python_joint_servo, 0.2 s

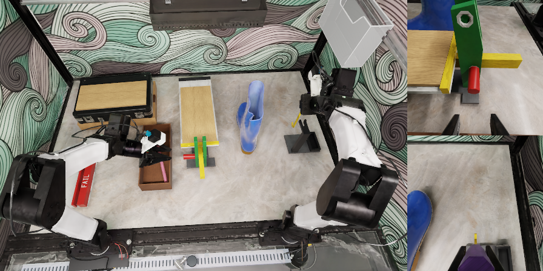R joints -19 83 68 -33 -11 -15, 389 -401 204, 68 -2 -73, -1 -100 2, 20. L joints -15 90 44 -17 59 58, 261 85 116, 2 -89 -45, -100 -3 2, 31. Camera -124 -23 853, 52 -2 -85, -5 -100 -1
right.servo_j([-0.334, 1.454, 1.187, -0.578, -0.199, -0.257])
right.gripper.move(0.020)
left.servo_j([-0.268, 1.570, 0.765, -0.297, 1.030, 1.015])
left.gripper.move(0.031)

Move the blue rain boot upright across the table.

right.servo_j([-0.353, 1.410, 1.125, -0.560, -0.249, -0.274])
right.gripper.move(0.000)
left.gripper.move(0.030)
